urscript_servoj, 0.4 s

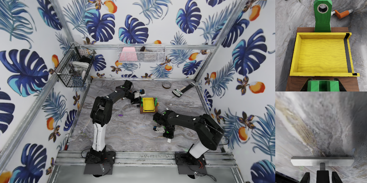R joints 45 94 52 -66 9 -23, 149 -190 34, -12 -33 -94, 94 -34 0, 32. L joints -20 121 92 -35 45 56, 413 28 103, 4 -76 -65, -100 -5 0, 31. Camera -137 54 907, 63 0 -78, 1 -100 0
servoj([0.7920, 1.6423, 0.9053, -1.1559, 0.1553, -0.4078]) # right
rq_move(169) # right
servoj([-0.3479, 2.1151, 1.6040, -0.6062, 0.7770, 0.9818]) # left
rq_move(173) # left

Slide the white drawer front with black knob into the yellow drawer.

servoj([0.7852, 1.6423, 0.9010, -1.1472, 0.1560, -0.4077]) # right
rq_move(166) # right
rq_move(207) # left
